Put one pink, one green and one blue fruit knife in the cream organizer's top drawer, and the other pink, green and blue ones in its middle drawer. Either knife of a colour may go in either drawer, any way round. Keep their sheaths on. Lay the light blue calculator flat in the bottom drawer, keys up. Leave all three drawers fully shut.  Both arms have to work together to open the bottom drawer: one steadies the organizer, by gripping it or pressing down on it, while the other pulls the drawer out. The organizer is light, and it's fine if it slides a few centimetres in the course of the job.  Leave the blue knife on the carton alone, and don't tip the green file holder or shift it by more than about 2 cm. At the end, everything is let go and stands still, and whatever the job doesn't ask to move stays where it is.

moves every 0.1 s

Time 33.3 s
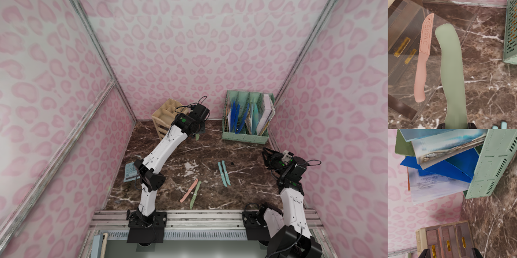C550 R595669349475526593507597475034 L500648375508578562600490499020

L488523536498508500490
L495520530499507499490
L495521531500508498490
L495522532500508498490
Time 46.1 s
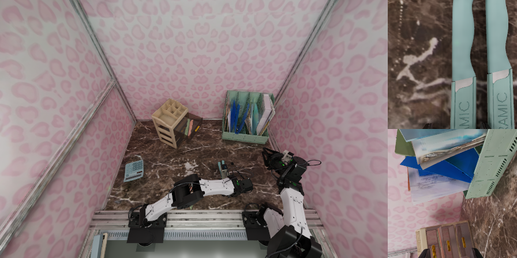C550 R595669349475526593507597475034 L543720326492581557599499516040

L506504534499502498500
L502512527499502500500
L498520518499503502500
L498519508499503503460
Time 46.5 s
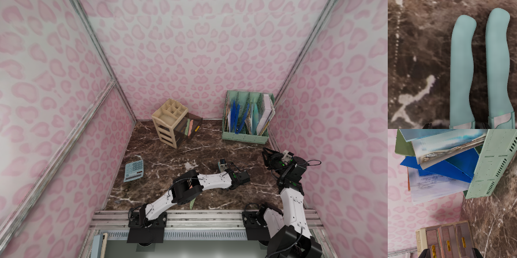C550 R595669349475526593507597475034 L542720334491581557599499516029

L498519504499503503460
L501513503500501501482
L502507503501501500482
L502506503501501500482
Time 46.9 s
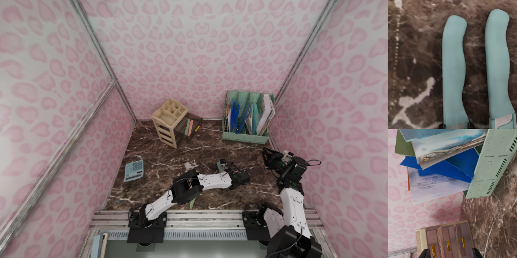C550 R595669349475526593507597475034 L542720334492581558599500515019

L502506503
L502494503
L503482503
L502466503
L503451503
L504454503502501497490
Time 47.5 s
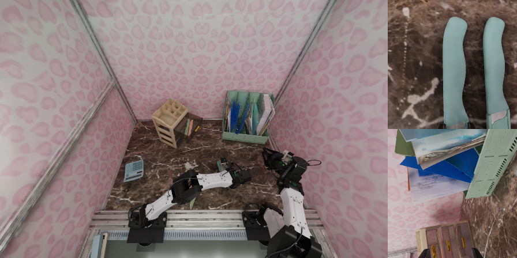C550 R595669349475526593507597475034 L542715334490582557599502515019

L503460503502501497490
L502472503502501497490
L503482503502501497490
L505488504502501497490
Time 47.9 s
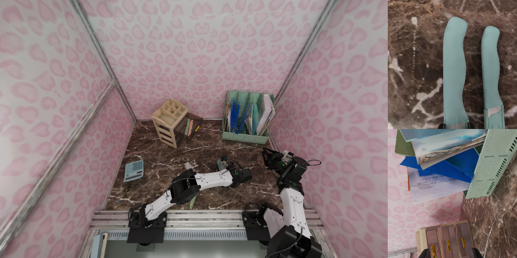C550 R595669349475526593507597475034 L541712334489582557599502515018

L505490504502501497490
L505490504502501497490
L505490504502501497490
L505490504502501497490
L505490504502501497490
L505490504502501497490
L504491503502500497490
L503491503
L502492503
